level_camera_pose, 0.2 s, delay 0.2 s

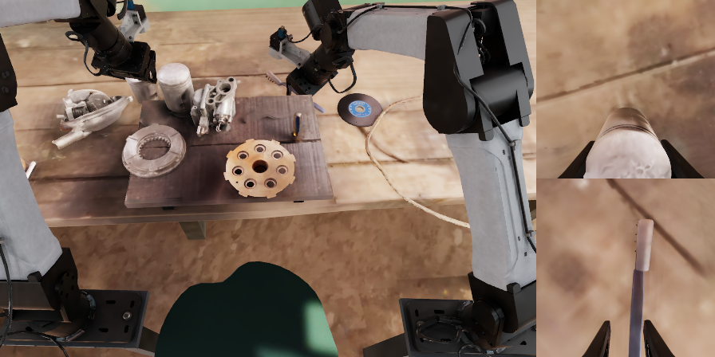R 62 545 578, -37 89 28, 63 2 77, 31. L -278 495 574, 8 93 35, 98 -1 -21, 57. Camera 559, 0 85 53, 100 0 0
R516636394463589528563502577031 L431624394508593535598499479057

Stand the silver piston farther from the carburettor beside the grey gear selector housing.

R516637396462587531565501576032 L431627393508593535598499480042
